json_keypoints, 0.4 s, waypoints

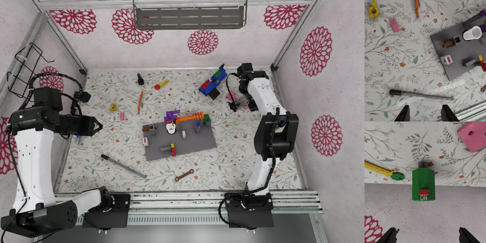R 418 -387 142, 10 -57 -82, 99 13 3, 59. L 254 296 267, 35 -29 -89, -23 -95 22, 34. Camera -42 -35 905, 44 1 -90, -1 -100 -2
{"right": {"points": [406.5, -318.7, 240.1, 378.7, -392.4, 141.2, 457.2, -382.1, 143.2]}, "left": {"points": [212.1, 331.5, 374.2, 247.7, 270.8, 273.4, 259.8, 321.6, 261.3]}}

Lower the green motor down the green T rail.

{"right": {"points": [417.3, -360.9, 190.2, 387.8, -440.9, 96.8, 467.3, -431.2, 97.7]}, "left": {"points": [212.2, 331.6, 374.1, 247.6, 270.6, 273.3, 259.8, 321.8, 261.1]}}
